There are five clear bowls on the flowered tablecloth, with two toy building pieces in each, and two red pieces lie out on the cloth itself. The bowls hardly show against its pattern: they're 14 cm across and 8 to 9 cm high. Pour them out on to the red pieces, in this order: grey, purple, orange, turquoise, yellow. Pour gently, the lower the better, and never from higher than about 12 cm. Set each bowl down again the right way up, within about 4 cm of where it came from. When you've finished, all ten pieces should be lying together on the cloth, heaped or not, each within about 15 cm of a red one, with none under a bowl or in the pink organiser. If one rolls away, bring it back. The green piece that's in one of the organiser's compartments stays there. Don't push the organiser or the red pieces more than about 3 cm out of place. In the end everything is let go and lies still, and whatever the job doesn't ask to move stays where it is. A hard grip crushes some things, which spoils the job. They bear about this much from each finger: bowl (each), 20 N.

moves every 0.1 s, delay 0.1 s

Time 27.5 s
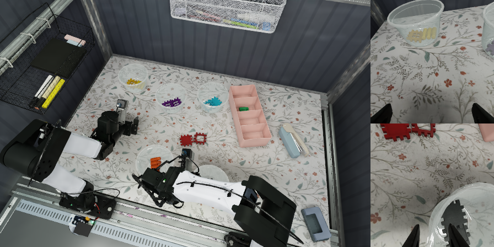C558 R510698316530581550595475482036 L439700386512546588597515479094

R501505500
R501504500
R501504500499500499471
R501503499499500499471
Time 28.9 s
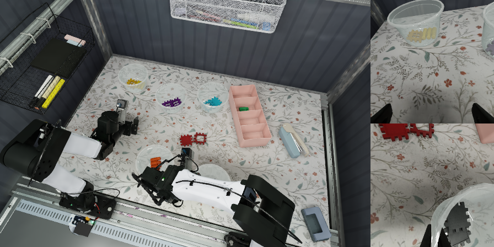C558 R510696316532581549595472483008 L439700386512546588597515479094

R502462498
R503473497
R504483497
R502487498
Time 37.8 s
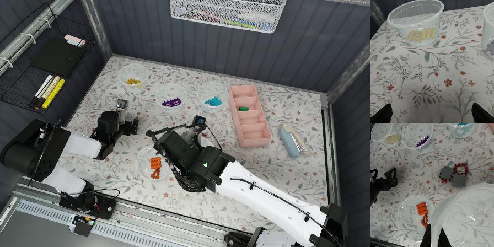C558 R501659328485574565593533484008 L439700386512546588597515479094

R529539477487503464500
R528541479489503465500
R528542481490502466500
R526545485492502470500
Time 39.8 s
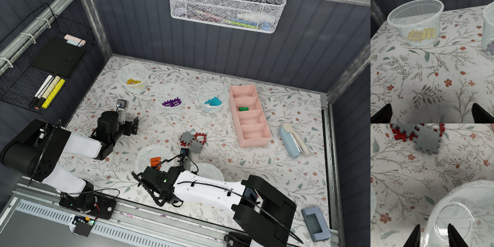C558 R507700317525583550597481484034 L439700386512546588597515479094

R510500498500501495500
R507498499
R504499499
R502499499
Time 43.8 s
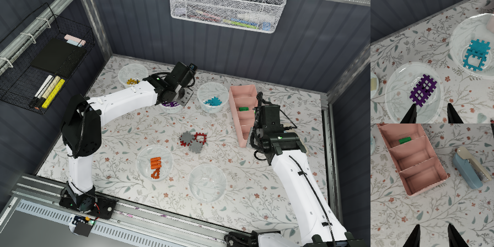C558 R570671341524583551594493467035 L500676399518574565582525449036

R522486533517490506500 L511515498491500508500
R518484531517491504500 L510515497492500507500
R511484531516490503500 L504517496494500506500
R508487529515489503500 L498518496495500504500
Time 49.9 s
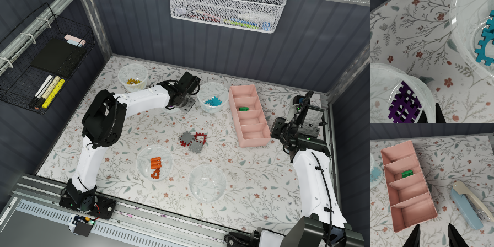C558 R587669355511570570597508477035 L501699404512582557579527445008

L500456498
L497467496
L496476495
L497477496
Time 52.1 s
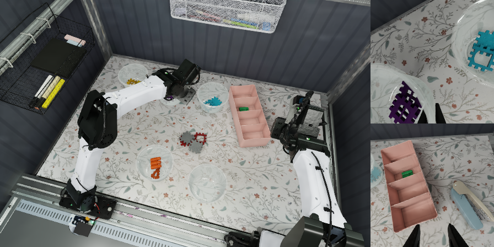C558 R587669355511570570597508477035 L502686404514581556581524446008

L514482468488497475500
L518469466489497472500
L522461466490496469500
L526461465490497469500
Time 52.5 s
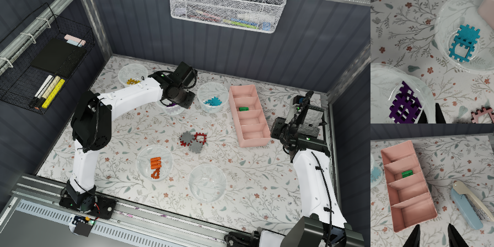C558 R587669355511570570597508477035 L504686395527585546585501448008

L528467463489497470500
L530471463488498471500
L531473464487498471500
L532473466487498470500
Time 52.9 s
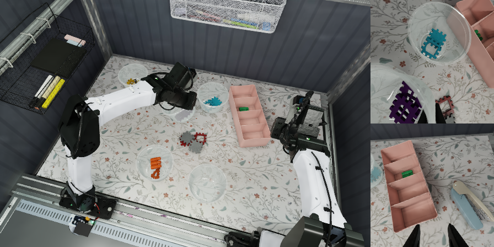C558 R587669355511570570597508477035 L511680385546580538584473454008

L532471467488498469500
L533470469488498469500
L534469472489498468500
L533469475489499468500
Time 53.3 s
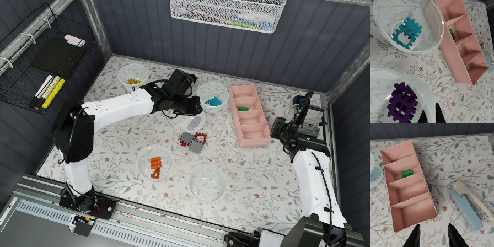C558 R587669355511570570597508477035 L519678376563572529577448463008

L531470477489499468500
L529470480489499468500
L527468482489499467500
L523467485489499467500
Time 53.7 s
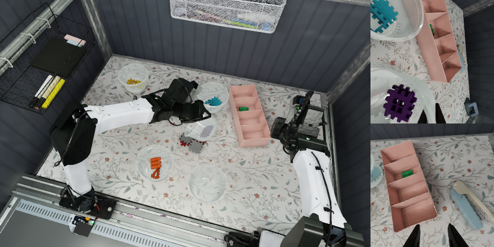C558 R587669355511570570597508477035 L526678369578559523563426476008

L519467488489499467500
L514467492489500467500
L509469495489500467500
L503475499490500469500
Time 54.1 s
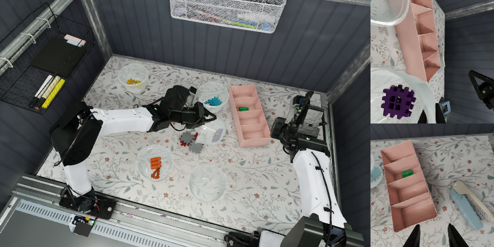C558 R587669355511570570597508477035 L531676366589540519543410490008

L497482502490500472500
L490489507490500475500
L486491509490500476500
L483491509490500477500
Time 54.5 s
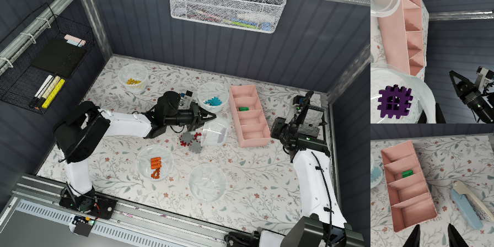C558 R587669355511570570597508477035 L530676367596522518521402504008

L482491508491500477500
L481492507491501477500
L481492507491501478500
L486490503495502483500
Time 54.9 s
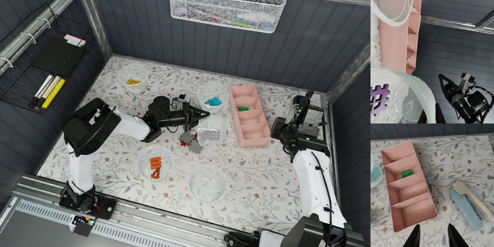C558 R587669355511570570597508477035 L525679371598507520504402518008

L493481497499502487500
L500475492503502491500
L505471490503502494500
L509468490503502496500
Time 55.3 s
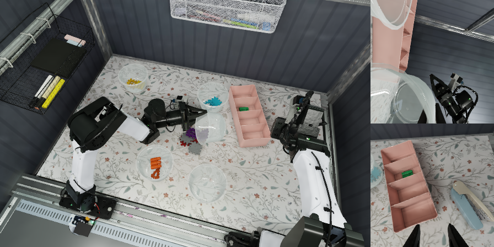C558 R587669355511570570597508477035 L523678372598499520494403524008

L508469491504502496500
L505470494505501496500
L500476497504500496500
L499482498503499497500
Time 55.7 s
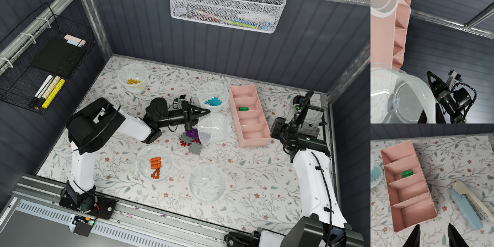C558 R587669355511570570597508477035 L526674370598498518494403524008

L499482498504500497500
L499482498504500497500
L499483497504500497500
L500488498503500498500
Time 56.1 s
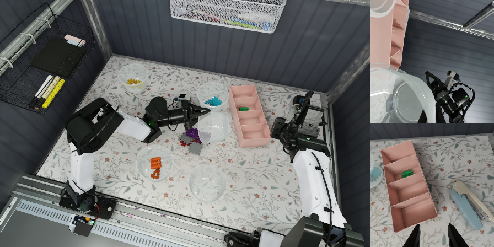C558 R587669355511570570597508477035 L526672371598497518493403523008

L500495498
hold
hold
hold
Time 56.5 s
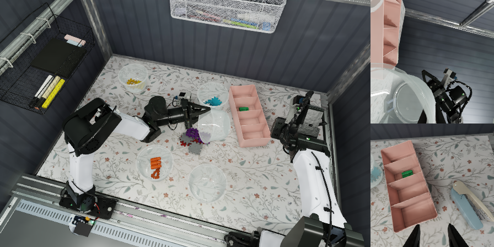C558 R587669355511570570597508477035 L526669370598495518491403521008

L498497503506500504500
L497493507511499509500
L495490510515499513500
L495487513518500515500
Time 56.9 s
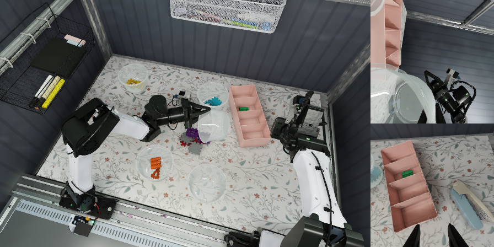C558 R587669355511570570597508477035 L526669370598498518495401515008

L492492517519499519500
L490501518518499522500
L489508517516500525500
L488510517516500526500
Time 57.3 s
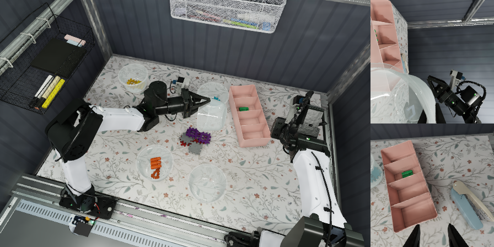C558 R587669355511570570597508477035 L525661375598508521509401494008

L486511518515500527500
L484511517514500528500
L482511518513500529500
L480511518512500529500
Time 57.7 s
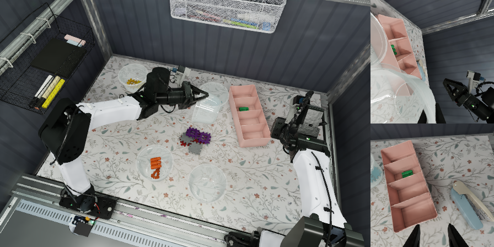C558 R587669355511570570597508477035 L523659380594525523531408476008

L478512518512500529500
L477514517511500530500
L477518518510500531500
L477522518509500531500
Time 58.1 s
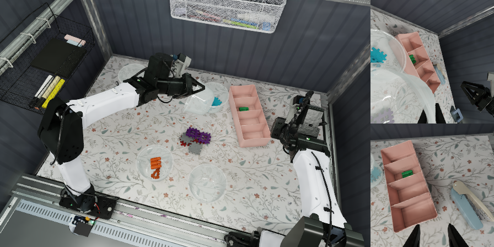C558 R587669355511570570597508477035 L519655386586542530551423462008

L476531520508499532500
L475540520506499534500
L475542520505499535500
L475539520506499534500
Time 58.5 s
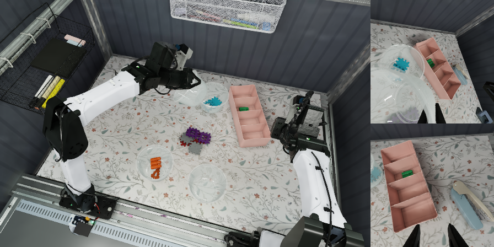C558 R587669355511570570597508477035 L515654392573557537568444452008

L475538518506499533500
L476539516506500533500
L477542515506500533500
L478544515506500533500
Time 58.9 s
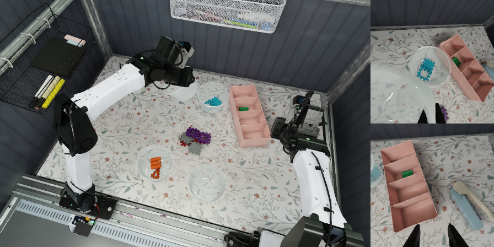C558 R587669355511570570597508477035 L509658398556570545580470448008

L480546512506500533500
L482546512507500533500
L483549511506500531500
L484550512506500530500
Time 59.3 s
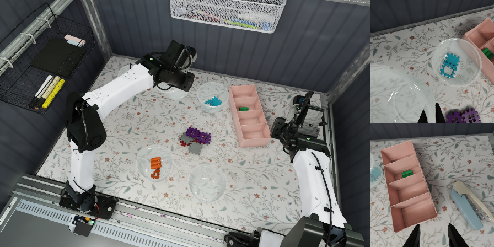C558 R587669355511570570597508477035 L505667402536578552584498446008

L485555510505500526500
L486559509504500523500
L489563506502499517500
L492566505500499511500
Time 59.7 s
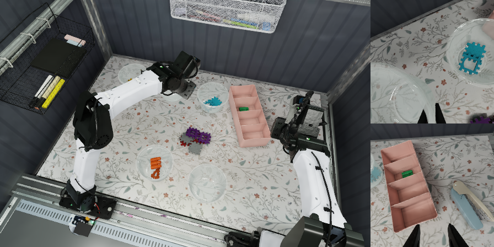C558 R587669355511570570597508477035 L502678404519580557581520445008

L495557504500499507500
L497554504499499504500
L499551504500498503500
L498549504499498503500
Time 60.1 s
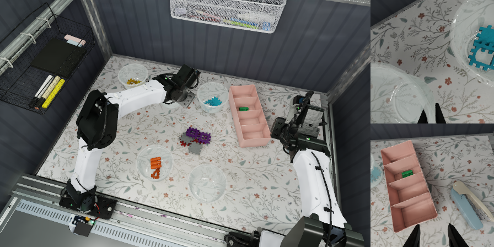C558 R587669355511570570597508477035 L501691404515580558580525445008

L497548502498498503500
L497538500498498503500
L496529500498498503500
L495523499498498503500
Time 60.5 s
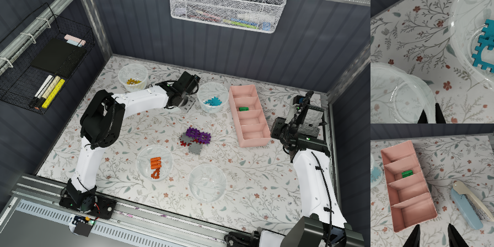C558 R587669355511570570597508477035 L502699405515580559580525445008

L495522499498499503500
L494524497497499504528
L493524497496498505528
L493521497496499504516
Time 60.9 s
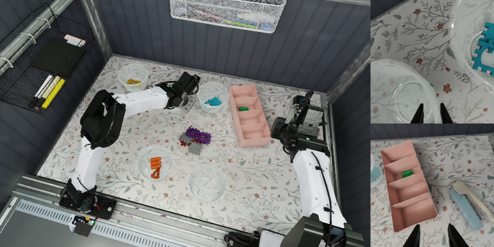C558 R587669355511570570597508477035 L502699406516579560580525446027

L494516497497499503500
L496508497
L498502499
L499487498
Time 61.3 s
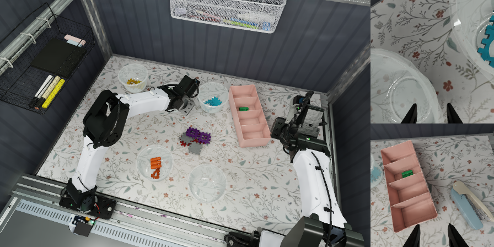C558 R587669355511570570597508477035 L501704405513581558580526445035

L499473496
L502457491
L506440488
L509427484502500497500
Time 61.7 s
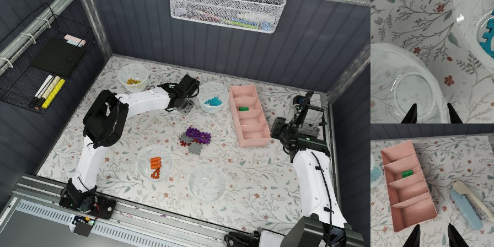C558 R587669355511570570597508477035 L500702403510583555579527445035

L508420481503500497500
L503423470502499497500
L498432458501498499500
L493448450
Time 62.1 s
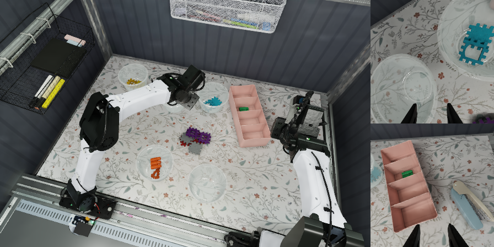C558 R587669355511570570597508477035 L504685398512582557579527444035

L492457450
L490464453500497500500
L488474466500496500500
L487478466500496500500
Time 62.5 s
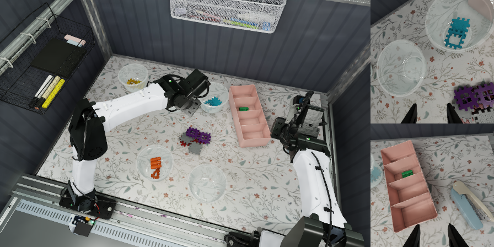C558 R587669355511570570597508477035 L505675383511582556578528444035

L486482462500497500500
L485480455
L489477464
L489478465502498498500
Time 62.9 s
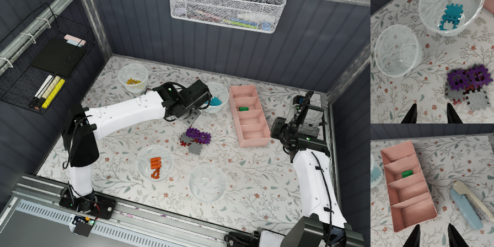C558 R587669355511570570597508477035 L503673371509583555577529443035

L487482464502497498500
L484487458501497499500
L487486465
L487486465502498498500
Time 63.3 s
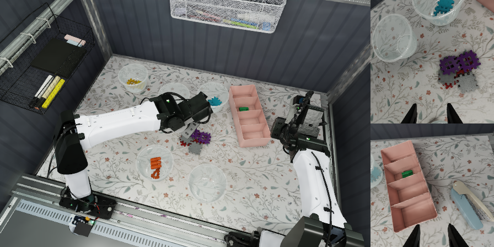C558 R587669355511570570597508477035 L502672359509583555577529443035

L485488465502498498500
L481491459502498498500
L485489467502498497500
L485491468502498497500
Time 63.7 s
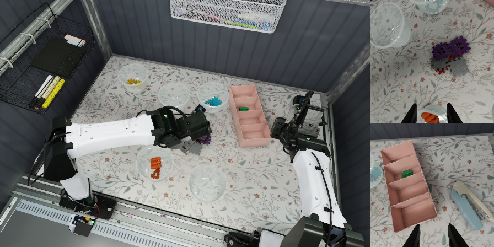C558 R587669355511570570597508477035 L500672346510583555576530442035

L484494467502498497500
L482498462502499497500
L485495469502499497500
L485496471502499496500
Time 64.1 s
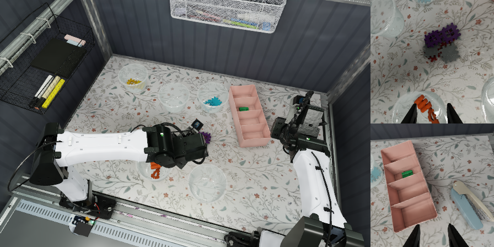C558 R587669355511570570597508477035 L498674334512582555575529440035

L484500471502498496500
L482503469502499496500
L485505471502500495500
L487506480502499495500
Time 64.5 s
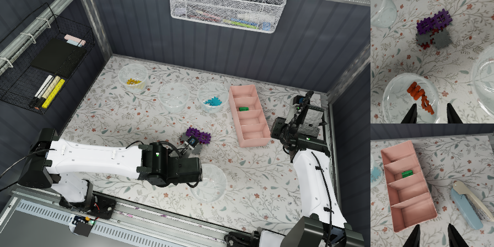C558 R587669355511570570597508477035 L494678323514582555573529439035

L489505487502498495500
L493501492502498495500
L496500498502498495500
L497499503501498495500
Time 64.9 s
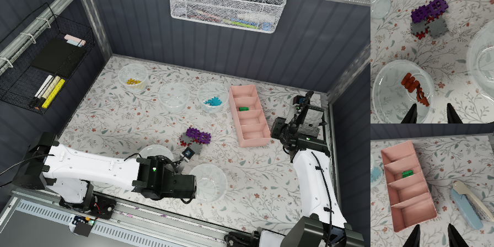C558 R587669355511570570597508477035 L492683318514582556573529438035

L496499505501498495500
L497498505501499496500
L497498506501499496500
L498498506501499496500
